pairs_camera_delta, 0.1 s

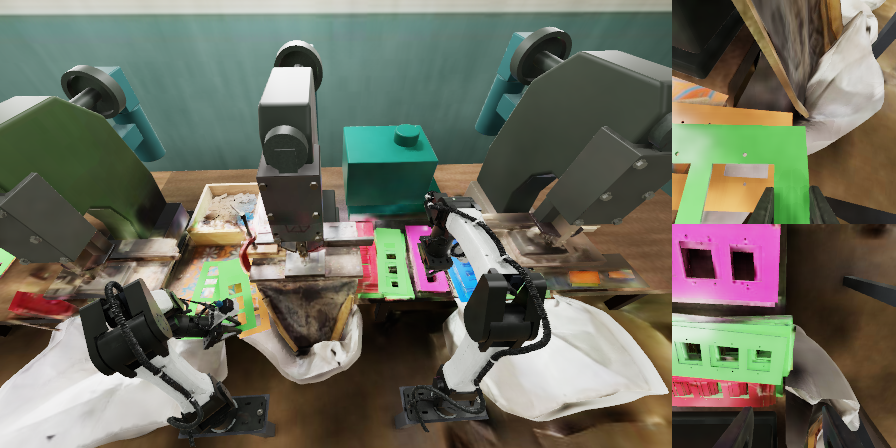R 272 129 783, 0 67 74, 5 74 -67, 43. L -298 314 795, 74 27 61, 35 61 -71, 22. Camera 873, 0 -66 -75

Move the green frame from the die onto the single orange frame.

R: position x=+0 y=+0 z=+0 rotation rx=-0.1 ry=+0.0 rz=+0.0 grip=+1 | L: position x=+16 y=-3 z=+15 rotation rx=+4.7 ry=+2.2 rz=+0.0 grip=-22
